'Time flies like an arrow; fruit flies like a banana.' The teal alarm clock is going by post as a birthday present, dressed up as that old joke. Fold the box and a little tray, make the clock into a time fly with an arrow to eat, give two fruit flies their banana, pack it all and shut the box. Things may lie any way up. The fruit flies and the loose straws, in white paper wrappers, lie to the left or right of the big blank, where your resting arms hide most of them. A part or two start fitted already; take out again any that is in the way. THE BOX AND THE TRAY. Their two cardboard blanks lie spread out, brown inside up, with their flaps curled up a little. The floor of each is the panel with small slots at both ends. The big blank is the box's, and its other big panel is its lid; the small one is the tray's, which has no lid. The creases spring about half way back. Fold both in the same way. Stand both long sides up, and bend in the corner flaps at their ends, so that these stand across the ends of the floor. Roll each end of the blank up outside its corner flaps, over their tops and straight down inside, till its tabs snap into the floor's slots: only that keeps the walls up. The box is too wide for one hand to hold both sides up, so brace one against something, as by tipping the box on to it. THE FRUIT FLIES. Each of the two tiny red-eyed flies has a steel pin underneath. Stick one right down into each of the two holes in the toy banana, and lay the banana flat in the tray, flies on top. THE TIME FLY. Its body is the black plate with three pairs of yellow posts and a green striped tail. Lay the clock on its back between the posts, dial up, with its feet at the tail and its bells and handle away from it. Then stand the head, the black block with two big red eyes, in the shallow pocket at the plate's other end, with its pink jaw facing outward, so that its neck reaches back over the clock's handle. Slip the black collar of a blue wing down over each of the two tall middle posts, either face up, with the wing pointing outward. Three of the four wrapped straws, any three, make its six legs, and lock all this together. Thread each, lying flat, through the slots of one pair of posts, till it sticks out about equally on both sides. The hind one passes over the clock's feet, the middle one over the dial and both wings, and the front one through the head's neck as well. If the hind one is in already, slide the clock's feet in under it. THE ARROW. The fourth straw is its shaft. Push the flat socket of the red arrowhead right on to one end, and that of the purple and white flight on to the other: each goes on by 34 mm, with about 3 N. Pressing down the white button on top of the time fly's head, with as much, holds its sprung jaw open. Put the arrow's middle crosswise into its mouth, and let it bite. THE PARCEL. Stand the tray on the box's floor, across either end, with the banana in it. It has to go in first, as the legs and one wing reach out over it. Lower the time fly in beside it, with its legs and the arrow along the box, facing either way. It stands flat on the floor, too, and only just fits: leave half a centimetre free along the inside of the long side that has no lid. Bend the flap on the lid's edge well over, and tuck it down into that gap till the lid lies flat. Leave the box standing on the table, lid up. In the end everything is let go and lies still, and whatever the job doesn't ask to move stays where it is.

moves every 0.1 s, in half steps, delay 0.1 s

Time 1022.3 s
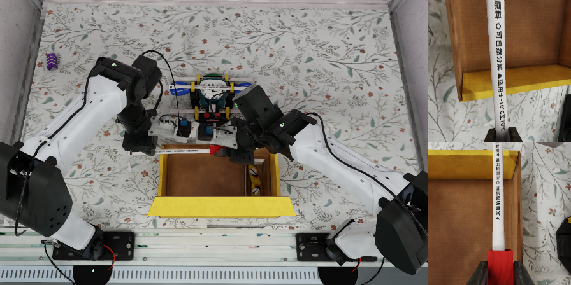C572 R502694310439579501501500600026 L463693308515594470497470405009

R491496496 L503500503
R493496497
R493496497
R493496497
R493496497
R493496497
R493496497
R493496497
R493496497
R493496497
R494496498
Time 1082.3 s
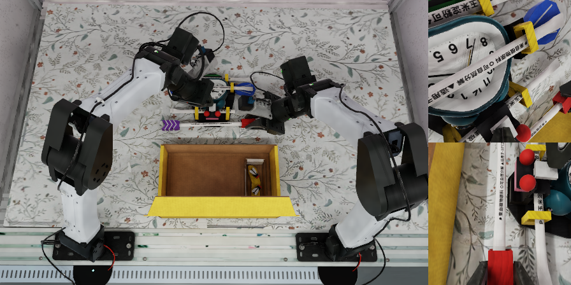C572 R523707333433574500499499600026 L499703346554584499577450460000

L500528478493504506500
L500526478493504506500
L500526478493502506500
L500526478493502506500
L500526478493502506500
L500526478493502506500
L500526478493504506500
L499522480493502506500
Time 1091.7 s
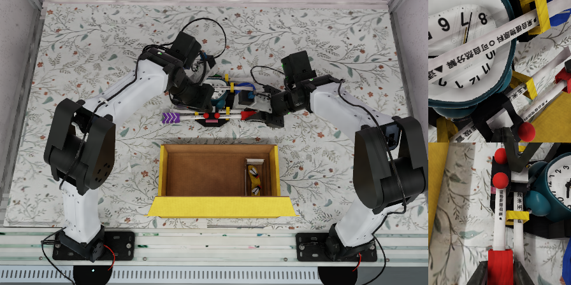C572 R523707339432573504499493600026 L499705342551586494578451461000

R501496498 L505470508506500496500
R501496498 L505470508506500496500
R501496498 L505470508506500496500
L508470507506502496500
L507470509506500496500
L507472509508500497500
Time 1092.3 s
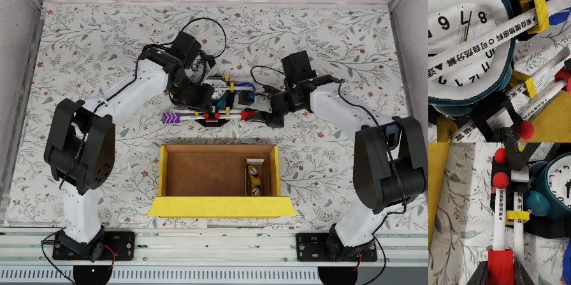C572 R523707339432573504499493600026 L498705342551586494578451461000

L505476508508500497500
L507476509508500497500
L505476510506500496500
L505476510507500494500
L507474511508500495500
L509474510508500495500
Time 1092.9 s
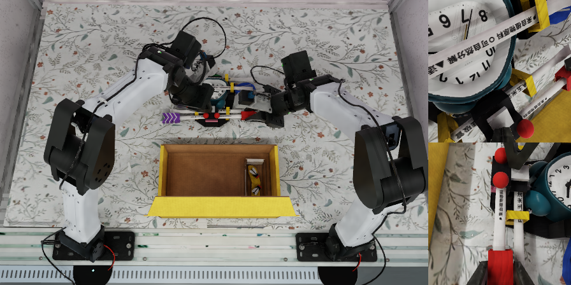C572 R523707339432573504499493600026 L498705341550586494578451462000

L507476509507500494500
L505476508506500496500
L507476509506500496500
L507476509507500494500
L507476511508500495500
L507476511508500495500
L507476509507500494500
L507476509506500496500
L508476507506500496500
L508476507507500494500
L507476511508500495500
L507476511508500495500
L507476509507500494500
L507476509506500496500
L507476509506500496500
L507476509507500494500
L508474512508500495500
L508474512508500495500
L507476509507500494500
L507476509507500494500
L507476509507500494500
L508476507507500494500
L508476507507500494500
L508476507507500494500
L507476509507500494500
L507476509507500494500
L508476507507500494500
L508476507507500494500
L508476507507500494500
L507476509507500494500
L507476509507500494500
L508478507506500496500
L508478507506502496500
L508478507506500496500
L507478509506500496500
R498500499499500502490 L507478509506500496500
L507478509506500496500
L507478509506500496500
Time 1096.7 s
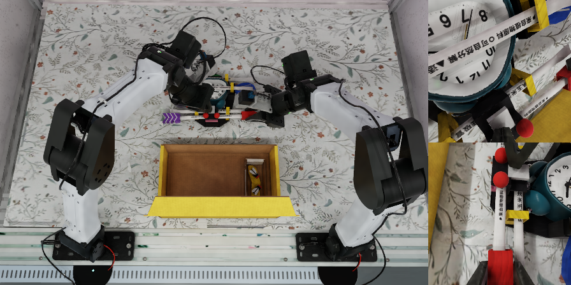C572 R523707339432574504499493600026 L498704341550586494579452462000

L505478508506500496500
L505480508506500496500
R499502497497500501514 L505480508506500496500
R501502498498500499507 L507482509506500496500
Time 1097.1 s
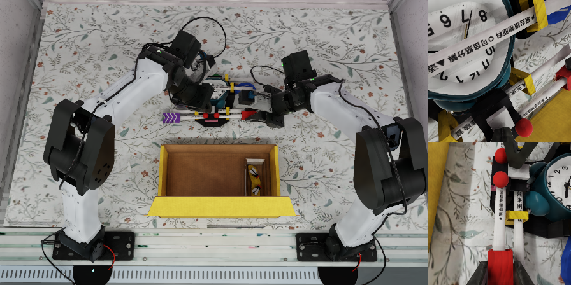C572 R523707339432573504499493600027 L498704341550586494579452462000

L507482509507500494500
R503504499 L507480509507500494500
R503504499 L507480511507500494500
R503504499 L509480510507500494500
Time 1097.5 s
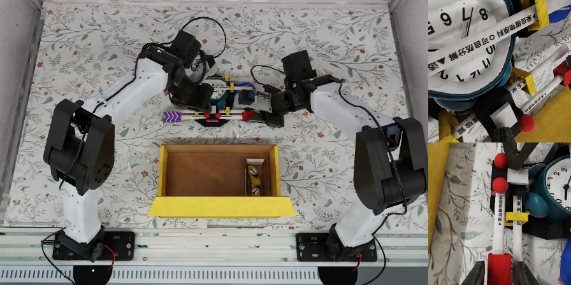C572 R523706339432573504499493600032 L498704341550586493579452462000

R503504499 L509480510507500494500
R503504499 L509480510507500494500
R503504499 L509480510507500494500
R503504499 L509480510507500494500
R503504499 L509482510507500494500
L507482509507500494500
L507486509506500496500
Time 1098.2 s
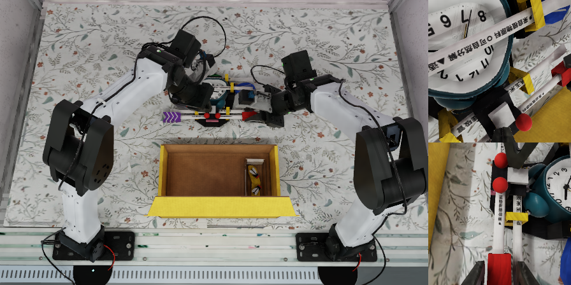C572 R523706339432573504499493600032 L498704341550586494579452461000

L506492507
L506494507
L506494507
L506494507
L506494507
L503494508
L503494508
L504494506
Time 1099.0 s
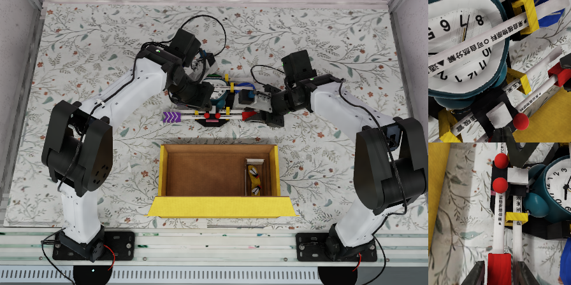C572 R523706339432573504499493600032 L498703342551586495578452461000

L504494506
L504494506
L504494506
L504494506
L505496504
L503496503
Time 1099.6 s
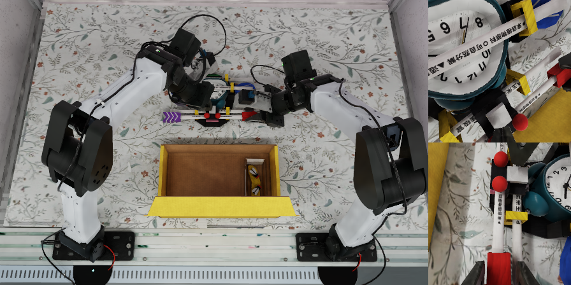C572 R523706339432573505499493600032 L498702342551586496578452460000

hold
hold
hold
R497486501504500501500 L502478501
R499470504509500504500 L502458501
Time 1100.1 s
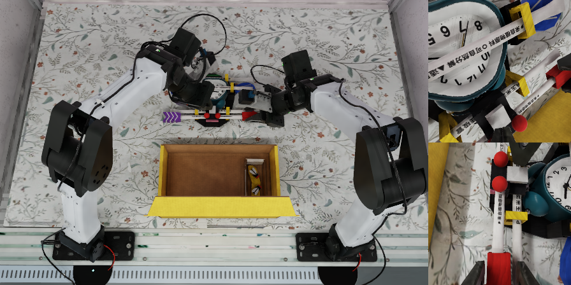C572 R523706339432573505499493600032 L499702343551586496578452460000

R499456504513500505500 L499432504504508500508
R498440506517500506500 L494418504508516501508
R518422503517500506500 L489442502513530505515
R538414502513500505500 L485474501514538508511
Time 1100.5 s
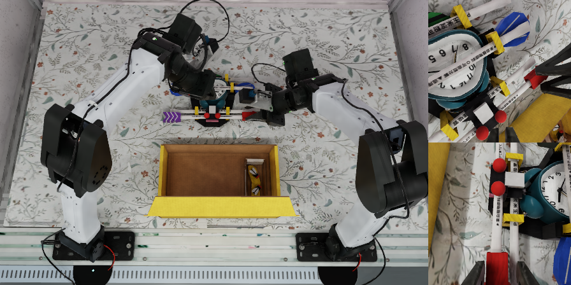C572 R523704339432573506499491600032 L500692346553585500576452456006

R539430500509500504500 L481508493507532511506
R546430496505498504500 L480526497506530513510
R548432486503496503500 L480538501506530513510
R557422485500496504500 L482542508508532514506
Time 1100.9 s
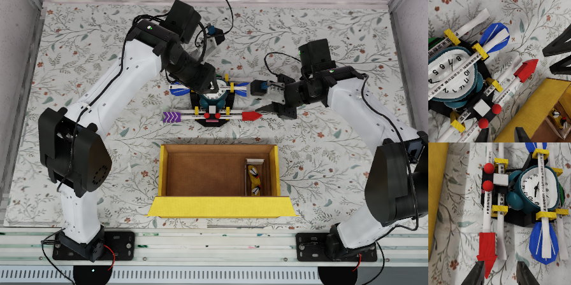C572 R530694341432573511501486599032 L500683347553585501567459438023

R541432483502494507500 L484546509504524512500
R545436478502492507500 L483546511506526513510
R551442472500492506500 L482544513508532514510
R549448473500494506500 L484542513508530514506
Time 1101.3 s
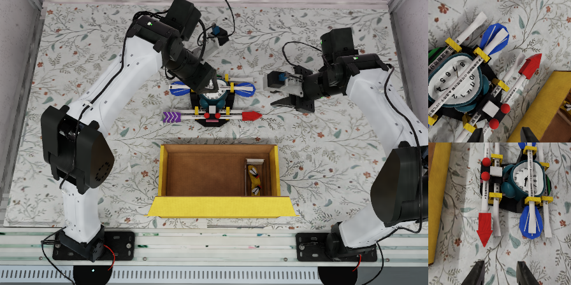C572 R537687342433573512501485599032 L500683348552585501560464428031

R557470479502494507500 L482542513508530514511
R558494477501494509500 L481544510506530513510
R562508478501494509500 L481544510506530513505
R545508483501494509500 L484544509502524511500
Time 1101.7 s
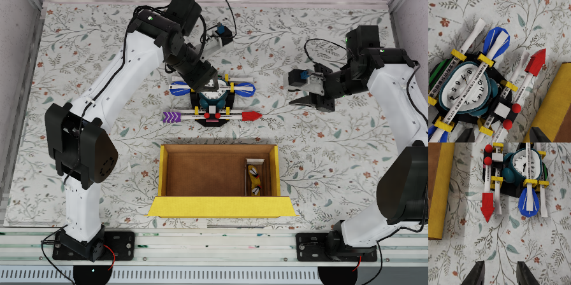C572 R550684342433573513502485599032 L499683351550587502548474416046

R515508482499492508500 L482546508506530513511
R496504481497492507500 L481544512510536514511
R489500483496494509500 L478544513513544516515
R489498485496496509500 L475544514515548516510
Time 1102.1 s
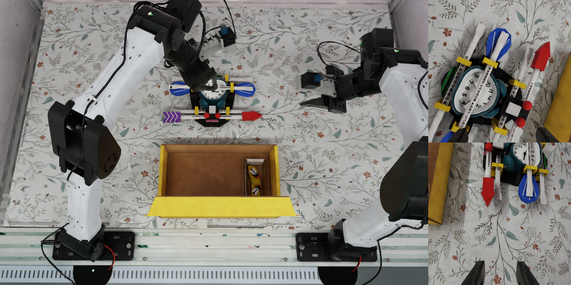C572 R555685341433573513500483599032 L499682353549587502538481409056

R489498485496496509500 L473546509515550516516
R488498487496498509500 L474550507515552516511
R489498485495498509500 L478560507510542514513
R489500485495498509500 L484566509503532514508
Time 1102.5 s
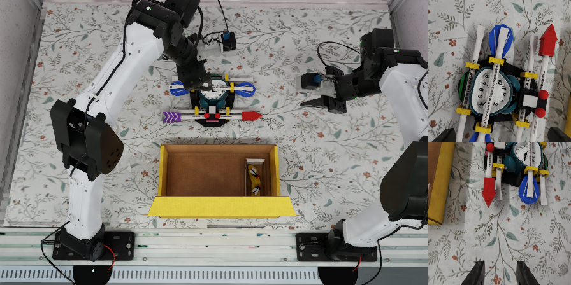C572 R555685341433573513500483598032 L497682356546589504514497401078

R490498486495498509500 L486568508498522512500
R490498486495498509500 L488568508496516511500
R490498488495498509500 L489564507496512509500
R490500488496498509500 L490560509496512509500
